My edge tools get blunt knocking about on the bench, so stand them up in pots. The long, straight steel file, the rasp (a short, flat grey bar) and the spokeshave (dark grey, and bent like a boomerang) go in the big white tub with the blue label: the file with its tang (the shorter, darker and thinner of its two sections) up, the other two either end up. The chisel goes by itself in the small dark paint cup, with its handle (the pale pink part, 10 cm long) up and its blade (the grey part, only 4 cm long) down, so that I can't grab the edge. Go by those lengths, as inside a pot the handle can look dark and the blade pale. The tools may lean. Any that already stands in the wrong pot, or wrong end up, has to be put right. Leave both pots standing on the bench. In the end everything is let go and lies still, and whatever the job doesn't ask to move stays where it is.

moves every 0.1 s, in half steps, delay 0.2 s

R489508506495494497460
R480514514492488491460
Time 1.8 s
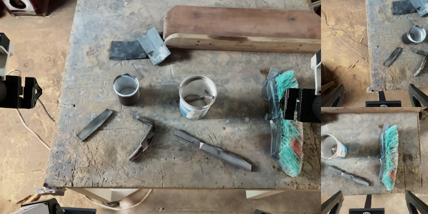C567 R582641314502591542600500495093 L418641323503589545600501492094

R455532532482472483460
R437546543472460475474
R425558552469452468483
R423558554468450462500
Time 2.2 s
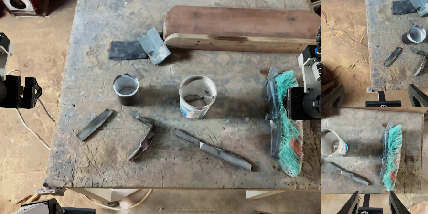C567 R577645317502593537600496505039 L418641323503589545600501492094

R425556550469450459500
R426554550471450457500
R426560546470448455500
R425562542470448455500
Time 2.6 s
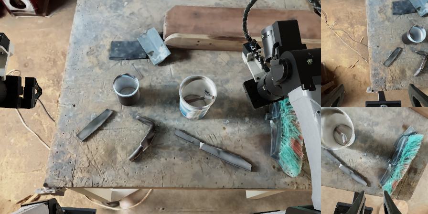C567 R562655326507597523594486532029 L418641323503589545600501492094

R428564539470448455500
R432564536473448457500
R444558528476454460500
R451554522476458464500
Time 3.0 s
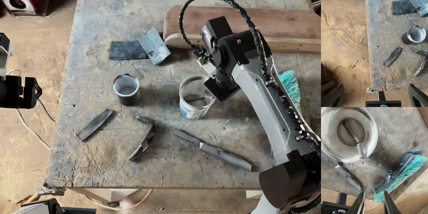C567 R544669337524596512573474563029 L418641323503589545600501492094

R464542515479466469500
R474536511482470473500
R488526502485478478500
R495516497488482482500
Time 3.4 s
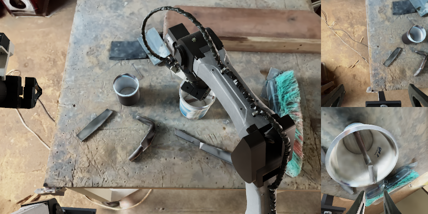C567 R533679342535593510554471579029 L418641323503589545600501492094

R503506493491488486500
R505500493492492489500
R507498493492496491500
R508498490492496491500
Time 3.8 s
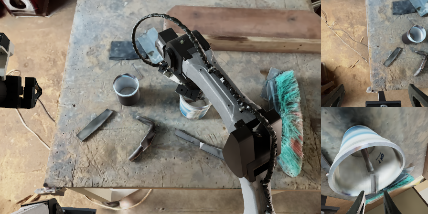C567 R530683343539591510546471584029 L418641323503589545600501492094

R508500488492498491500
R508500488492498491500
R506502489493498493500
R504500491495498495500
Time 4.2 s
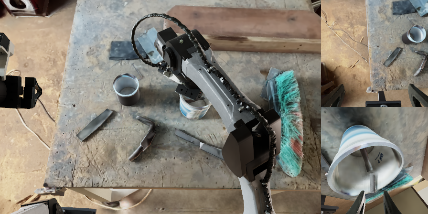C567 R530682343540591510545471584029 L418641323503589545600501492094

R503498493
hold
hold
hold
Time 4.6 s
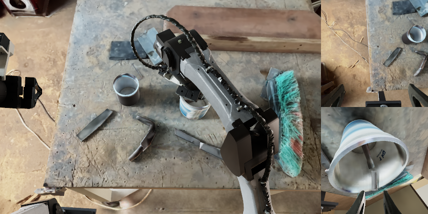C567 R531682342543590507544472585029 L418641323503589545600501492094

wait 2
R503510504
R507518503
R515536505
R524552505
R520546508
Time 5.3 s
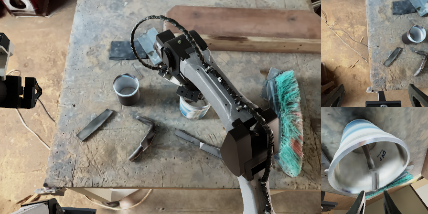C567 R531684342543590507543473586029 L418641323503589545600501492094

R520530516509502504500
R517510521514502507500
R517506515509502506500
R516500509507502507500
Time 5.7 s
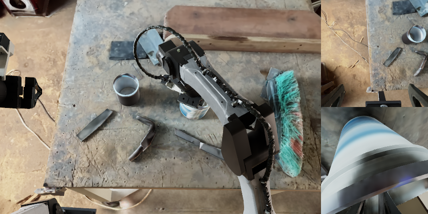C567 R533694342545589505542474587029 L418641323503589545600501492094

R512494508507502507500
R507490505507502507500
R507484503507502505500
R507482503507502505500
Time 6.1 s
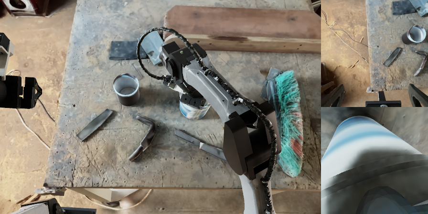C567 R535697343545589505542474587029 L418641323503589545600501492094

R507482503507502505500
R507482503507502505500
R507482503507502505500
R504488501505502503500
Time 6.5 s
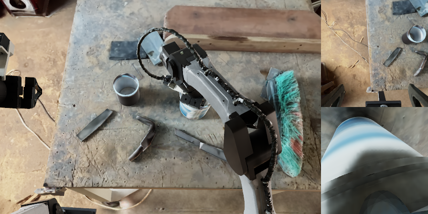C567 R535697343545589506542474587029 L418641323503589545600501492094

R500496500
hold
R500506498
R500506498
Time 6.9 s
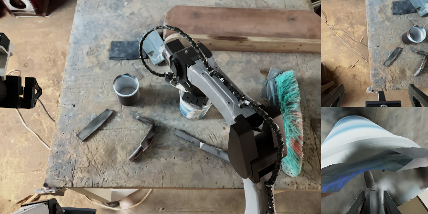C567 R536694343543590508543471586029 L418641323503589545600501492094

R498504498
hold
R498502500498500500472
R498502500498500500472
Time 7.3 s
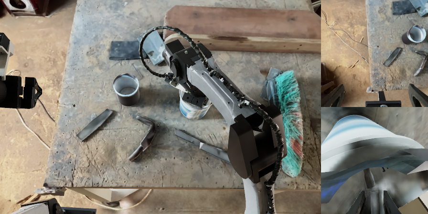C567 R536694343543590508543472586029 L418641323503589545600501492094

R498502500498500500489
R500502500500500500489
R500500500500500500489
hold
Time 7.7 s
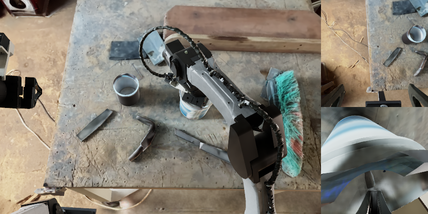C567 R536694343543590508543472586012 L418641323503589545600501492094

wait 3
R500492498 L515504503500496492460
R501484496502500502490 L530508506501494484460
R507462486507500505490 L564516515499484465472
R510442480511500506490 L599518523502478449492
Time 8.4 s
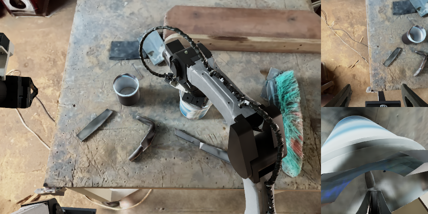C567 R536694343543590508543472586012 L418641323503589545600500492074

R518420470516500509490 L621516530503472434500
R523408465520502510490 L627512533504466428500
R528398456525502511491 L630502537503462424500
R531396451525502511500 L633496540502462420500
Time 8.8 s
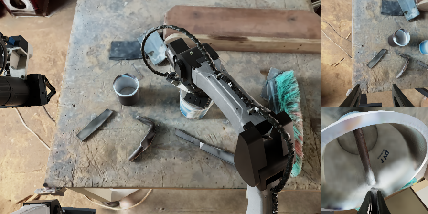C567 R537687340540591513544469584005 L432647325518589543598479501047

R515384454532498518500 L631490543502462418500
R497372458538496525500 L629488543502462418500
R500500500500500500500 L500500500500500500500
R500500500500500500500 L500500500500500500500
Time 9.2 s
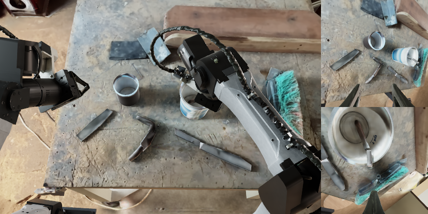C567 R540668334532591527547460579000 L451653329540580545584449518047

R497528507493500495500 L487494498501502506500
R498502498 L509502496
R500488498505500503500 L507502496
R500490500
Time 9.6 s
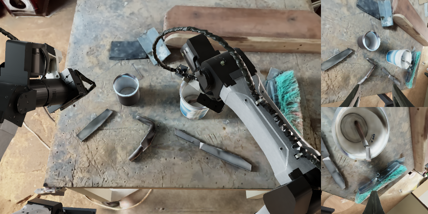C567 R540667333532591527547460579000 L452654329541579545581445520047

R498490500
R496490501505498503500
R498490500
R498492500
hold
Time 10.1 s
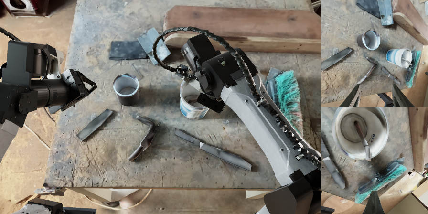C567 R541666332531591528547460578000 L453654329542579545581446521047

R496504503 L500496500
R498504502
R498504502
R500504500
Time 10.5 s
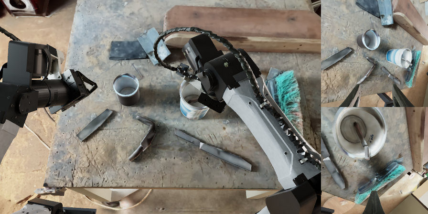C567 R540665332530591530547459578000 L453654329542579545581445521047

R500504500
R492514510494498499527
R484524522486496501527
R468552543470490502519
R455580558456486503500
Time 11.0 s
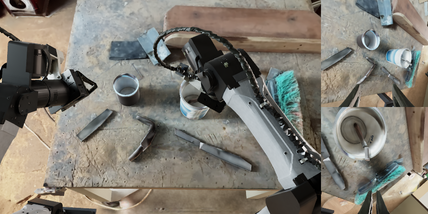C567 R540665333530591529547459578017 L453654329542579545581445520047

R463596548449484502500
R475602528449484502500
R488576502460486502500
R495550497470490502500
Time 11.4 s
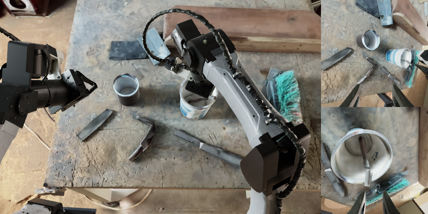C567 R533677344527595515542474587027 L453654329542579545581445520047

R498524492480494502500
R501512494486496501500
R504510491489498498500
R507512493489500498500
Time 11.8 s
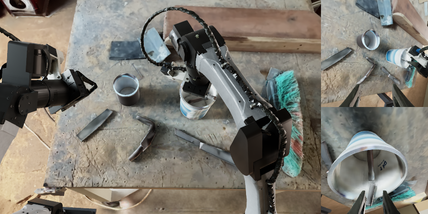C567 R531684345525597506538485591027 L453654329542579545581445520047

R507512494491500498500
R507512494491502498500
R507510494491502498500
R503508495
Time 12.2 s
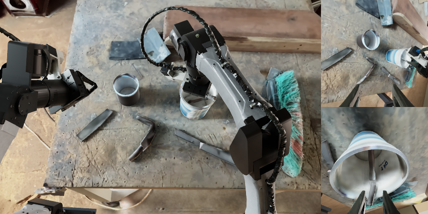C567 R531684344525597504537487592027 L453654329542579545581445520047

R502502498
hold
hold
hold
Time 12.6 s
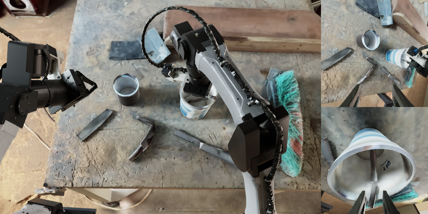C567 R532686344525597501538489592027 L453654329542579545581445520047

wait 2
R502508500
R504514499
R508532500496500499500
R510546500491500496500
R511554502493498497500
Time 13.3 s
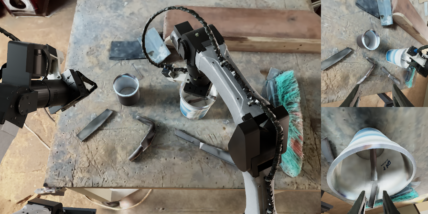C567 R532686344526597500538490592027 L453654329542579545581445520047

R511562502495498497500
R508552500
R506538507
R502530510
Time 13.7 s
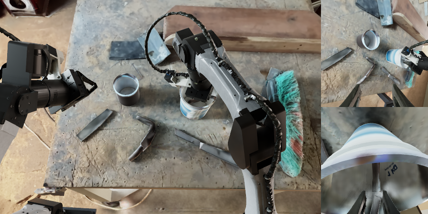C567 R534694343528596495538494592027 L453654329542579545581445520047

R504526507
R503520505
R503516504
R503510504
